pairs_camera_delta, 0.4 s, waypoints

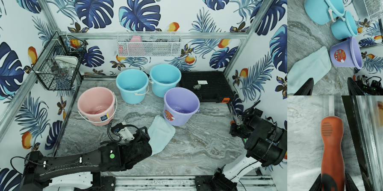R 562 236 950, 6 43 90, 95 24 -18, 36. L -12 174 722, 27 -38 89, 60 -65 -46, 54. Camera 902, 1 -63 -78

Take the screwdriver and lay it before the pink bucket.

R: position x=-3 y=-4 z=-10 rotation rx=+0.0 ry=+0.1 rz=+0.0 grip=-36 | L: position x=+0 y=+0 z=+0 rotation rx=-0.1 ry=+0.2 rz=-0.3
